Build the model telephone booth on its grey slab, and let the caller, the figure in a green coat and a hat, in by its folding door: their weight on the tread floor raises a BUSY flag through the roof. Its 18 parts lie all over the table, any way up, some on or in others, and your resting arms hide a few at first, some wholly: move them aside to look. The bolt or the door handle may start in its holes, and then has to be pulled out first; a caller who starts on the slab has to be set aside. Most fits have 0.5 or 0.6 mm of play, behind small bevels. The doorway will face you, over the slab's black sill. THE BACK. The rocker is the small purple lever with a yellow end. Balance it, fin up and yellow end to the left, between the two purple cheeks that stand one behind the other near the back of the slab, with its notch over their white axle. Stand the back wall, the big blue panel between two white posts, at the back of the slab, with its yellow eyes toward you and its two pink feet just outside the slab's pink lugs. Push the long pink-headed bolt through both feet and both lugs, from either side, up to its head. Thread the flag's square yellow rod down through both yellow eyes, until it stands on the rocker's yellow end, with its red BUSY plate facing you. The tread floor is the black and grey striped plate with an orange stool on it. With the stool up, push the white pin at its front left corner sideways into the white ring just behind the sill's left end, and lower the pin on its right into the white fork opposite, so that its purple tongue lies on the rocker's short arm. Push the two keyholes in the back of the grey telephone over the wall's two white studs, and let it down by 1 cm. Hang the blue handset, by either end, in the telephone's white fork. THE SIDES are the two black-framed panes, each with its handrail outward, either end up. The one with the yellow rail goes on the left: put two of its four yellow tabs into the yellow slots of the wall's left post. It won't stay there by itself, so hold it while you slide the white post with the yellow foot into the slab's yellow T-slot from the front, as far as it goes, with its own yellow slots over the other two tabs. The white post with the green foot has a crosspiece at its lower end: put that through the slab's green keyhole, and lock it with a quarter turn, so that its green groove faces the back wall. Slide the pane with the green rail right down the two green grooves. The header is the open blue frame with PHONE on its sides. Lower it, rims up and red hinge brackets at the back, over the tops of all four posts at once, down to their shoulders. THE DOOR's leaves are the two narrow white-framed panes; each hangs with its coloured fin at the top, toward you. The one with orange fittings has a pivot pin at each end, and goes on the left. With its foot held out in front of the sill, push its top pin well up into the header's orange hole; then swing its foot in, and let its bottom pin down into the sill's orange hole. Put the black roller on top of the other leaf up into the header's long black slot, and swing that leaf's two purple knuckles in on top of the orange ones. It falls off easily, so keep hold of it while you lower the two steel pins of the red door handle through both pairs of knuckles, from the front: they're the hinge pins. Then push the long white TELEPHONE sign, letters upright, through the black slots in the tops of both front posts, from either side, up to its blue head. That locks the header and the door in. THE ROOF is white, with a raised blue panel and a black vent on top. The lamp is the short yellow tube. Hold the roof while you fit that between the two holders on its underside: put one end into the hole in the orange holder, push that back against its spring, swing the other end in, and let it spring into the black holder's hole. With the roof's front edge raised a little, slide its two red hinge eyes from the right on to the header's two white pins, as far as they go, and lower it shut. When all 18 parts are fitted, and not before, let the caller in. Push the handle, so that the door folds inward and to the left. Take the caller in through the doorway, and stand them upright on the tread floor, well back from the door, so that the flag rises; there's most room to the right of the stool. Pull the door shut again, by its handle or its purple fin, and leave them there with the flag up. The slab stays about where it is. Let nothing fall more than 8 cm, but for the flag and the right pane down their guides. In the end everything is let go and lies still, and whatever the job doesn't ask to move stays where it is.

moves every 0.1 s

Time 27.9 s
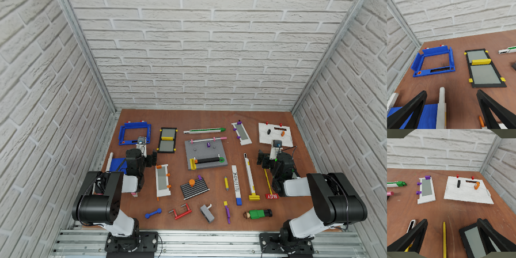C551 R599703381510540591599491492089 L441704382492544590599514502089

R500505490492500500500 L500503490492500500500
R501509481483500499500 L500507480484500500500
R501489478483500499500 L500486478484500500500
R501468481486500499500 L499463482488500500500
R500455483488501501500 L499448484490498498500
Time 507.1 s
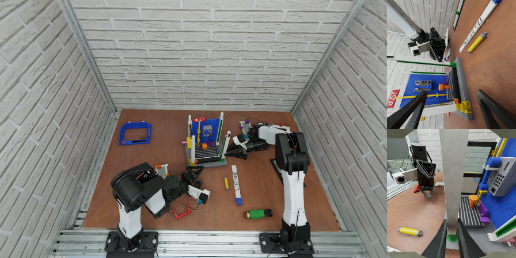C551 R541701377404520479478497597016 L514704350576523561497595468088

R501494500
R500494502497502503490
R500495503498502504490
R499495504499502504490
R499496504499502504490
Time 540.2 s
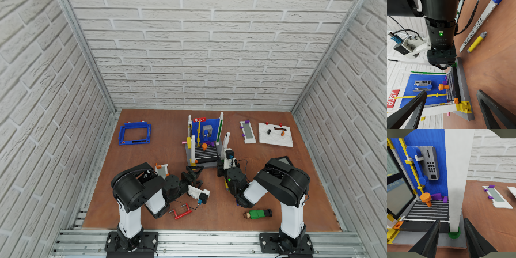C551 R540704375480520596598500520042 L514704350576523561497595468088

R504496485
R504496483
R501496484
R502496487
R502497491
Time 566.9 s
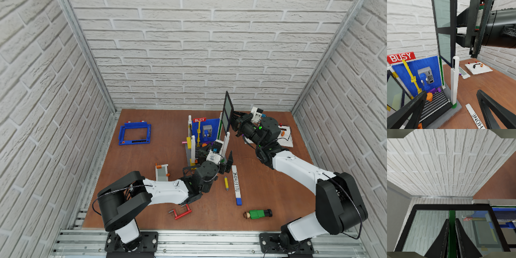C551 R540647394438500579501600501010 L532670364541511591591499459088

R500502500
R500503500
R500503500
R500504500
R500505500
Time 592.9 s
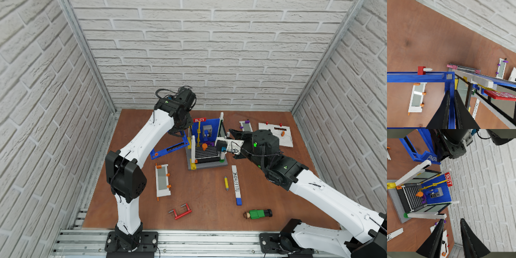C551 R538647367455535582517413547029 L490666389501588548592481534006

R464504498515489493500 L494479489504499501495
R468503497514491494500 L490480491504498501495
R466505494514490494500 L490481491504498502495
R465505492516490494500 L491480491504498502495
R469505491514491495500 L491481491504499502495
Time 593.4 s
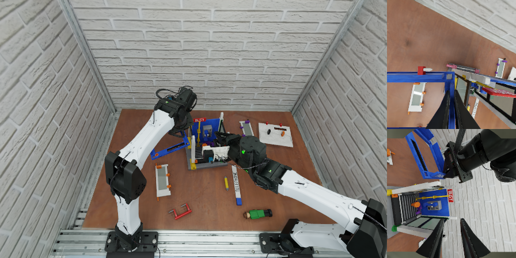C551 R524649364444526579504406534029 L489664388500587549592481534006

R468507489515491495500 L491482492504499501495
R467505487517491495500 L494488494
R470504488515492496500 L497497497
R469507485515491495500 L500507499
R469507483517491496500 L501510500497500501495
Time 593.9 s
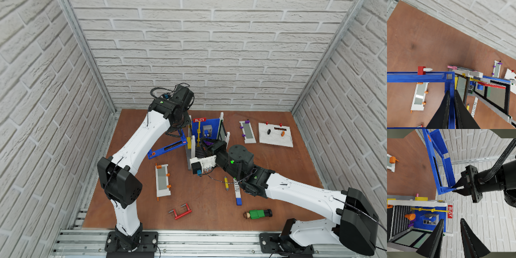C551 R511652359435517574494402518029 L487659386499585553592479534006

R473507484515492497500 L502508501
R472511483515492496500 L503506502
R471512483515492496500 L503505502
R478509485512494497500 L503505503
R480514488510494497500 L503504502
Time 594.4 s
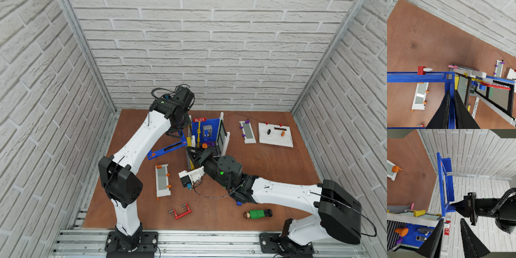C551 R499656353427510568487401501029 L487660386499586551592481535006

R482516492509494497500 L502502502
R481519495507494497500 L502499501
R482522495506494496500 L501497501
R483517500504495497500 L501497501
R483511503503496498500 L501497501
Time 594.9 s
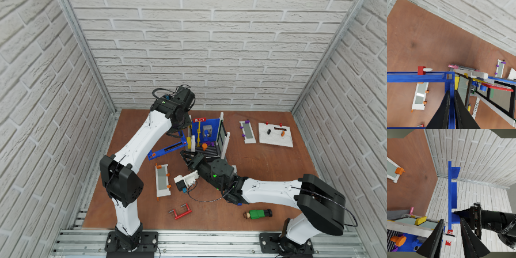C551 R493664353425511565482402495029 L487661386498586551592481535006

R483507506502497499500 L501497500
R485502507502498500500 L501498500
R491500505
R492500504
R493501505
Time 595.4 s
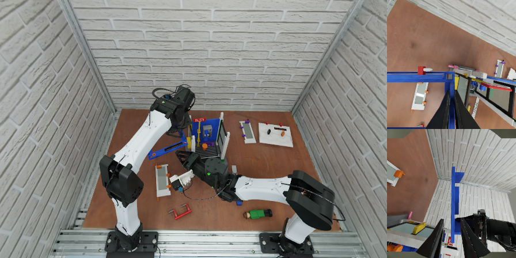C551 R488666354423511563480402493029 L487661387499586551592481535006

R492501506
R492502507
R493502508
R494501508
R497501506
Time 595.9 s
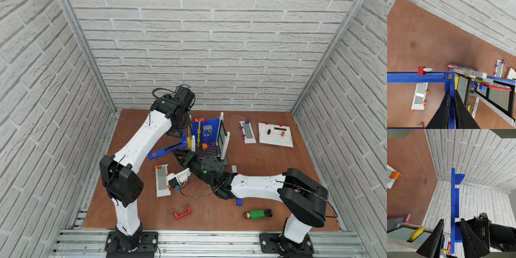C551 R485666356423511563481402493029 L488661386499586551592481535006

R499500504
R500501503
R500501503
R499501503
R499501503
R499501502
hold
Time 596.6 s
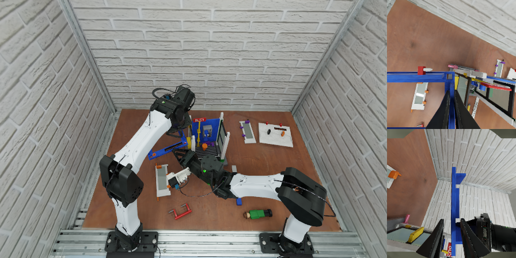C551 R485667357423510563481402493029 L488661386499586551592481535006

hold
hold
hold
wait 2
R497500504499501500500
R494499507498501500500
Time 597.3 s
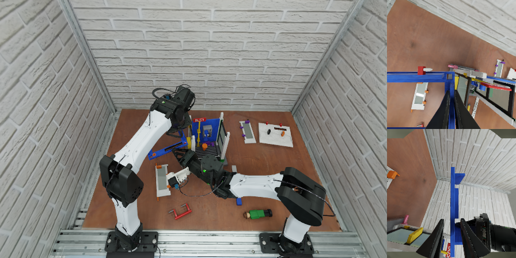C551 R484666358423509563482402492029 L488661386499586551592481535006

R491500509
R491503509497501499500
R495507506496501498500
R496510504496501497500
R497509504496500498500
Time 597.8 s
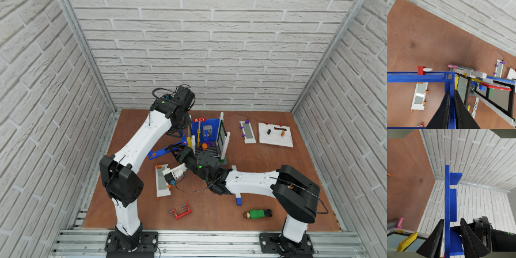C551 R481664361423509564482402492029 L488661387499586551592481535006

R496508505496500498500
R496508505496500498500
R496508504496500498500
R495508502496500499500
R496509502496500499500
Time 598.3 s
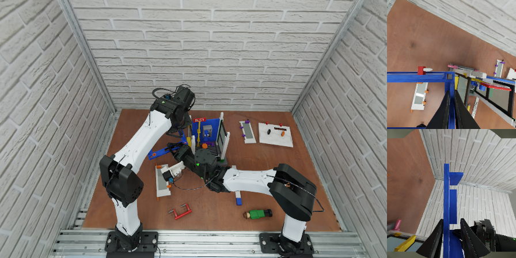C551 R479664363423509564482402492029 L488661387499586551592481535006

R496509503496500499500
R497508502497500499500
R499507501497501499500
R500507500497500499500
R500506499497500499500
R500506499497500499500
R500506499497501499500
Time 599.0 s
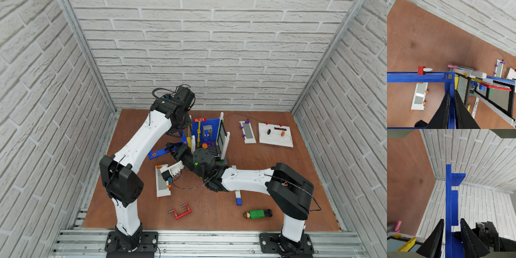C551 R478665363423510563481402493029 L488661387499586551592481535006

R500505500497501499471
R500504499498500499471
R500502499499500500490
R500500499499500501493
R500500499499500500493
R500500499499500500493
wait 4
L500500500500500500521
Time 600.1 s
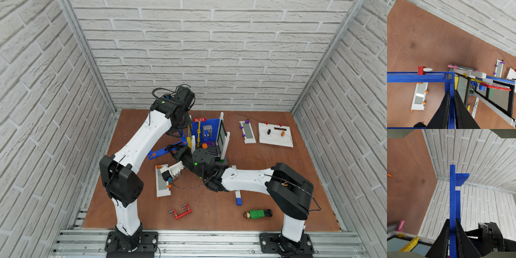C551 R478667363424512564480402495008 L488661387499586551592481535008

L500500500500500500521
L500500500500500500516
R500493501503500502493
R499490501504500503493
R499490501504500503493
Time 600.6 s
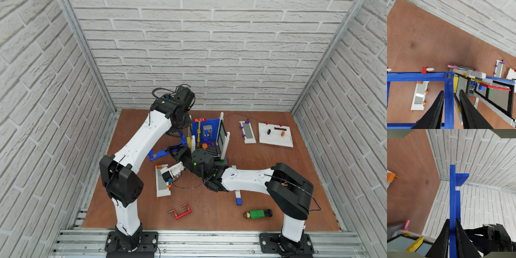C551 R478669363424516563479402499008 L488661387499586551592480535026

R499490500504500502493
R500492501503500502493
R500494501 L500493495
R500496500 L500485491
R500498500 L500478485
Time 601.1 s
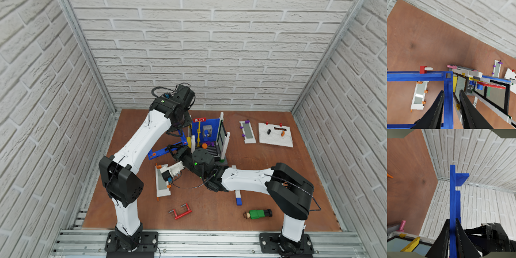C551 R478667363424512564481402496008 L488658386500585552592479534026

L499476481
L497480480498500502500
L495485481497499503500
L494494486496499504500
L494501490496499504500
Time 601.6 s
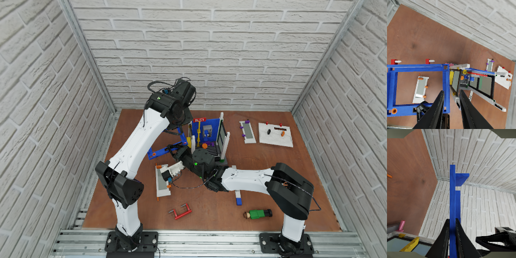C551 R478667363424512564481402496008 L489648382502584554591476533026

L494506494496499504500
L495509496496499504500
L496508497497499504500
L496507498498499503500
L497507499498499503500
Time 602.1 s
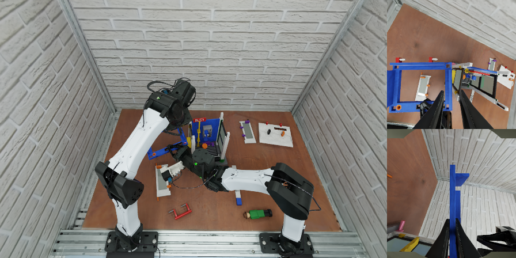C551 R478667363424512564481402496008 L488648380500585553592479534026

L498506499
L499506499
L500506500
L500505501
L500505501
L501504501
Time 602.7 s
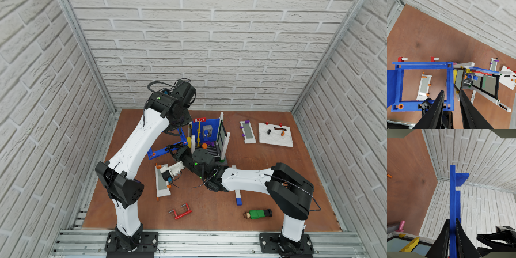C551 R478667363424512564481402496008 L488649380499585552592480534026

L501504501
L501503501
L501503501
L501503501
L501502501
hold
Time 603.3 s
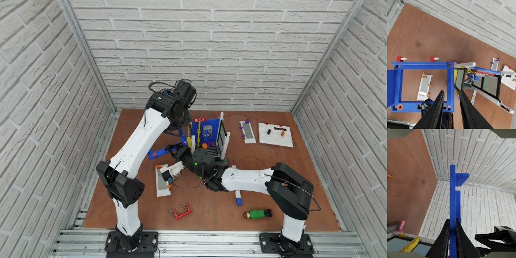C551 R478667363424512564481402496008 L488650380498586551592481535026

hold
hold
hold
R501494501499501499493 L486496497500506501500
R501489502498502499493 L472493494500512504500
R502482503498503501493 L461490488501513504500
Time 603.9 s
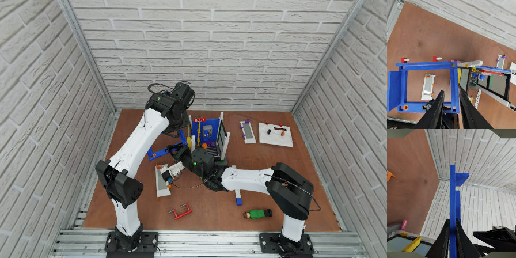C551 R478668364424515563478402497008 L484653379497588547594487531026

R504473504499503503493 L455480486504512502500
R507468504500504505493 L458474483506512500500
R509466504501504506493 L462477482507512500500
R510467504501504507493 L464484481506512501500
R511470505501504506493 L465488480505511502500
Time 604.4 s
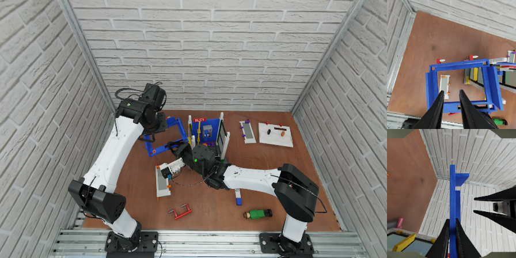C551 R479662364425514565480402498008 L464650372497587549597491524026

R510475505501503505493 L478488487505510501500
R512477507501503505493 L479488485506509501500
R513477507501504506493 L477491482506510501500
R514476507500504506493 L469493476505509502500
R512479504500503505493 L478489482506508501500
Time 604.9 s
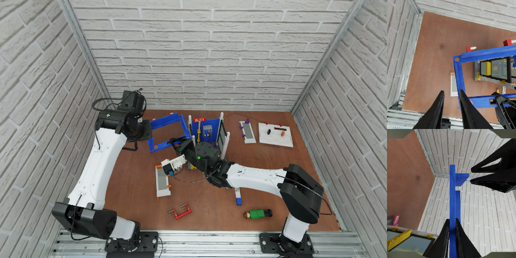C551 R482657366426511567483401498008 L451650365495587549598495519026

R513481504500503505493 L482490481507508501500
R515483505500503504493 L481495478506508501500
R516486505500503504493 L476500474506507502500
R520487506500503504493 L475498471507506503500
R522489505499503504493 L479499471507507503500
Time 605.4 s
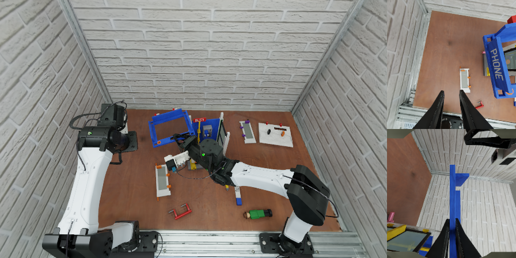C551 R486653368428508569487401498008 L440652354493586551599499516026

R517492503499502503493 L488497481507507502500
R517491502499502503493 L490498485506504501500
R518492502499502503493 L492499487506501500500
R521494503499502503493 L494498491506500499500
R523493504499502504493 L498494496506501499500
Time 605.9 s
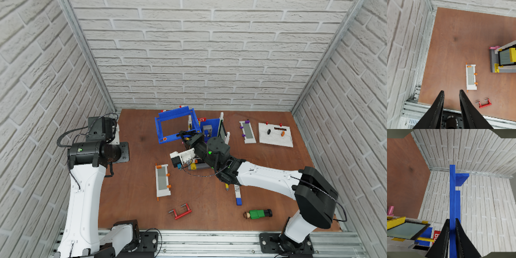C551 R492650370430507571489401499008 L435655346490585551599501517026

R523493504499502504493 L502491501506503499500
R523493503500501504493 L503492503505503499500
R523492502500501504493 L503492503505503499500
R522491502500501505493 L503492503505502499500
R522490502501501506493 L502493502505502499500
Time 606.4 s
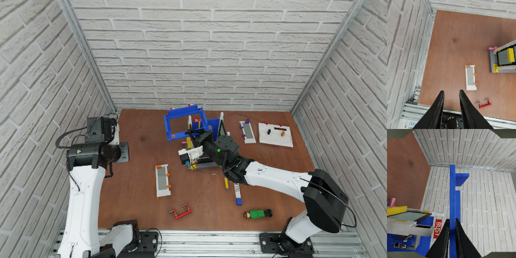C551 R500650372432507573490400501008 L435654346491584553599500516026

R522490501501501506493 L502494501504501499500
R523491501501501505493 L501497500
R523490501501501506493
R523489501502501506493
R524491502502501506493
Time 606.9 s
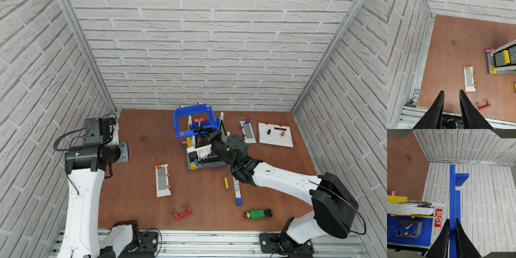C551 R509649374434506575493400501008 L436653347492582556599499515026

R523492502502501506493
R523492501502501506493
R521492500502500506493
R520492500503499506493
R520493502503500506493
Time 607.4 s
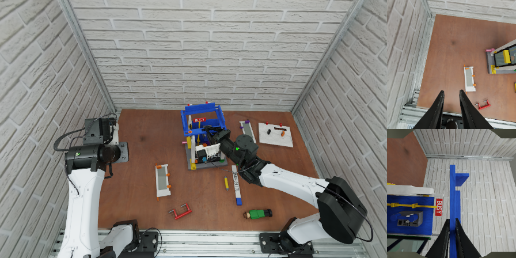C551 R517650375436503577496400501008 L436653347492582556599499515026

R520495503503500506493
R516499502503500505493
R513501501504500505493
R508499499503500505493
R505500499502500504493
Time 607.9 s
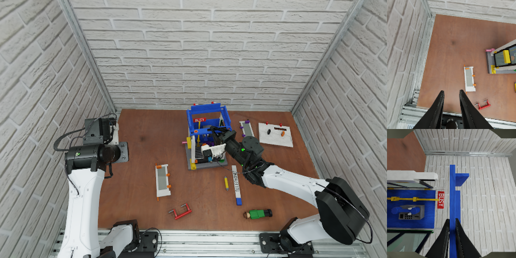C551 R522651377437501578498400499008 L436653347492582556599499515026

R503502499
R503506499500500502493
R502510500
R502512500499500500493
R502513501
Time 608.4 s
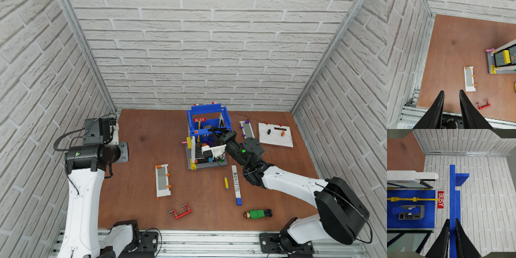C551 R523652377437499578499400499008 L436653347492582556599499515026

R501513501
R501511501
R501509501
R501507501
R501507501
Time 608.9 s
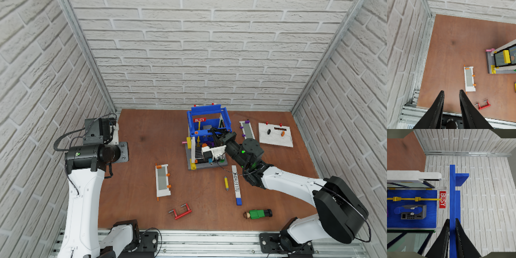C551 R523653377437500578499400499008 L436653347492582556599499515026

R501507501
R501507501
R501503501
hold
hold
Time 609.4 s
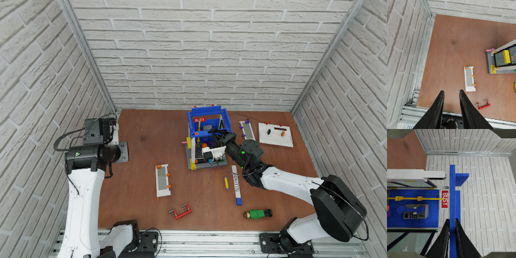C551 R523655377437500578499400499008 L436653347492582556599499515026

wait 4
R500502500
R501503500
R501505500
R501505501499500500493
R500504501
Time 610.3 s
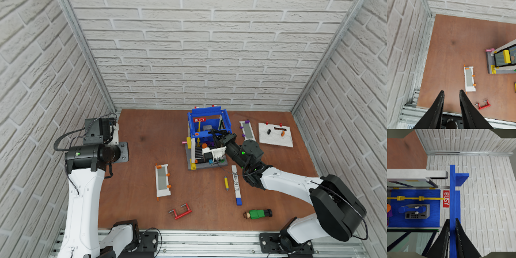C551 R524656377437501578499400500008 L436653347492583556599499515026

hold
R500501500
hold
R500502500
hold
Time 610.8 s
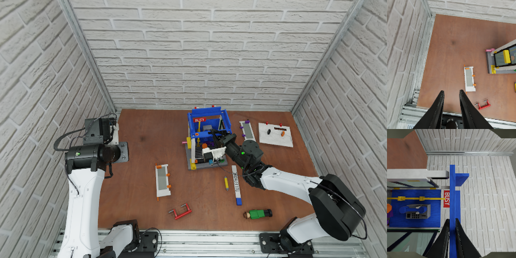C551 R523657377437501578499400500008 L436653347492583556599499515026

hold
R500501500
hold
R500502500
hold
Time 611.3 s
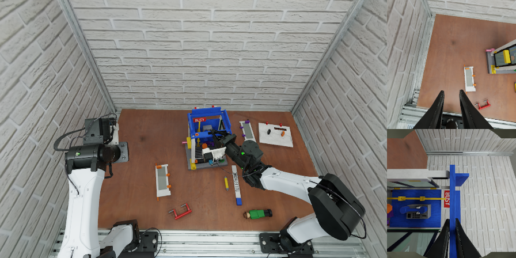C551 R523657377437500578499400500008 L436653347492583556599499515026

hold
hold
R500501500
hold
R500502500
R500503500
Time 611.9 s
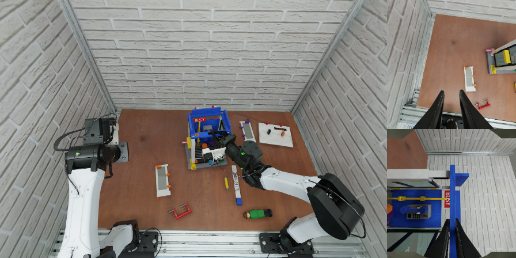C551 R523658377437500578500400500008 L436653347492583556599499515026

R500504500
R500504500
R500505500
R500505500
R500505500
